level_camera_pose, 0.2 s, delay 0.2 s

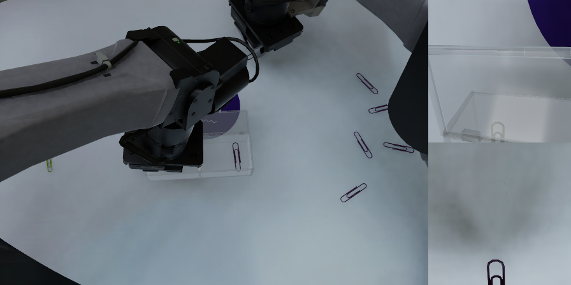R 74 523 366, -1 100 0, 52 0 -86, 9. L -80 542 178, -20 98 -1, 98 20 2, 7. Camera 567, 0 93 36, 100 0 0
R519631341499600500552500414009 L480635294480598499598520502007

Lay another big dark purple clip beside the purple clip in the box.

R519627340501600499552498415004 L479637295481598499598519505002
